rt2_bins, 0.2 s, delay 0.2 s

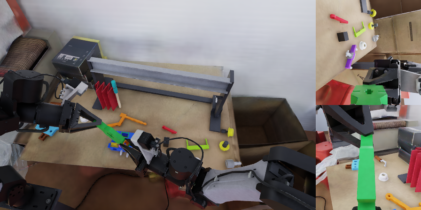R 166 92 152, 34 94 -1, 94 -34 0, 14. L 195 179 202, 21 -88 -43, -16 -47 87, 24. Camera -49 -39 673, 57 10 -81, 17 -99 0

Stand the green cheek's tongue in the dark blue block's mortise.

0 128 128 128 128 128 128 176 128 128 128 128 127 127 228
